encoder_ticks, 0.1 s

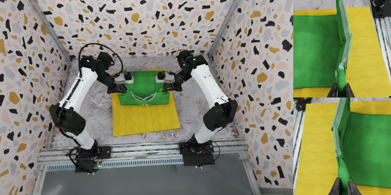R joints 15 95 97 -84 -39 -74, 271 -117 251, -6 64 -77, 100 5 -3, 11. L joints -20 97 101 -85 38 68, 271 96 253, -10 -63 -77, -100 5 9, 11. Camera -172 8 960, 49 -3 -87, -6 -100 1
2224,3124,3153,1087,1602,1208,11,1819,3154,3196,1084,2479,2821,11

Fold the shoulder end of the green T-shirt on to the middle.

2204,3232,3227,1087,1599,1174,0,1844,3255,3265,1082,2479,2862,0
